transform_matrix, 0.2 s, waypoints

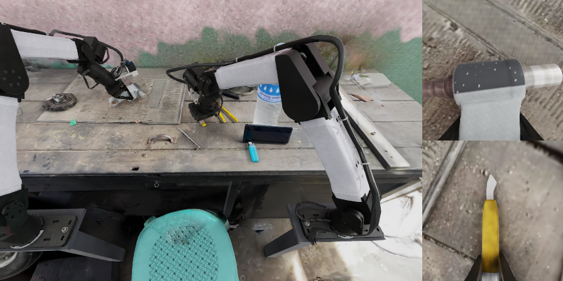R 410 -24 15, 34 19 -92, 47 -88 -1, 17. L 535 291 44, 31 -39 -87, -83 -56 -4, 51. Camera -109 -43 502, 63 -4 -77, -3 -100 2
right matrix: 0.817 0.468 0.337 0.410 0.429 -0.884 0.187 -0.024 0.385 -0.008 -0.923 0.015; gripper: 0.017
left matrix: 0.467 -0.830 0.306 0.535 -0.735 -0.556 -0.387 0.291 0.491 -0.045 -0.870 0.044; gripper: 0.051

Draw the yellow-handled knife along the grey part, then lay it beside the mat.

right matrix: 0.828 0.437 0.350 0.420 0.407 -0.899 0.159 -0.034 0.384 0.011 -0.923 0.007; gripper: 0.000
left matrix: 0.508 -0.823 0.255 0.525 -0.752 -0.568 -0.334 0.304 0.419 -0.023 -0.907 0.014; gripper: 0.011
